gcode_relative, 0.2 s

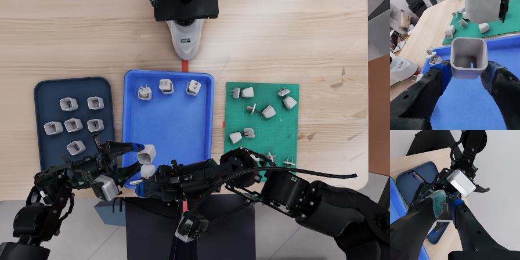R 171 88 251, -24 91 -34, 30 40 87, 5. L 232 99 150, 26 -94 -24, -88 -13 -45, 31. Camera 298 -14 724, -3 -2 -100, -4 -100 2

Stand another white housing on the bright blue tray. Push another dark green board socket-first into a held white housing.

T1 G91 G1 X3.9 Y-1.8 Z-7.7 A1.1 B-1.7 C2.1 S0.0
T2 G91 G1 X0.6 Y-11.6 Z0.2 A1.1 B-0.9 C-4.0 S0.0
